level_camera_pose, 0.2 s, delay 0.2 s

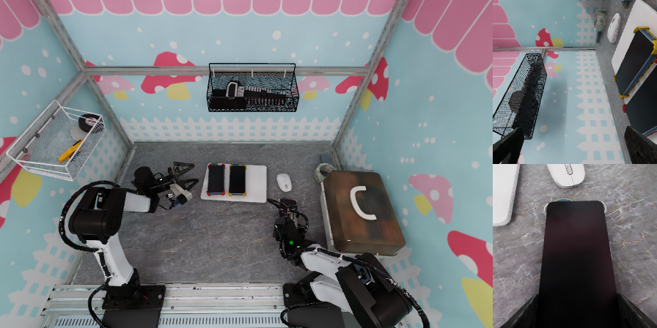R 178 866 369, 10 68 73, 99 0 -14, 75. L -211 722 526, 91 1 42, -1 100 -2, 100. Camera 896, 0 78 63, 100 -1 0
R544717342510568573599500486075 L447681382591501542499600498100

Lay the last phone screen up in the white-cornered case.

R544717342510568573599500486088
